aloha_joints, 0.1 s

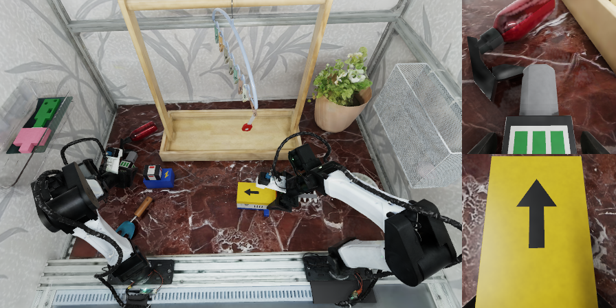R joints 25 74 41 -36 -32 -53, 208 -113 92, 7 61 -79, 99 -11 0, 73. L joints 35 103 36 21 39 33, 371 426 31, 80 -22 -56, -27 -96 -1, 71. Camera -145 2 867, 56 1 -83, -2 -100 -3
[0.604, 1.800, 0.635, 0.367, 0.682, 0.579, 0.77, 0.428, 1.290, 0.718, -0.624, -0.558, -0.928, 0.78]

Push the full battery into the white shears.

[0.604, 1.801, 0.635, 0.371, 0.681, 0.577, 0.76, 0.428, 1.290, 0.718, -0.624, -0.558, -0.928, 0.34]
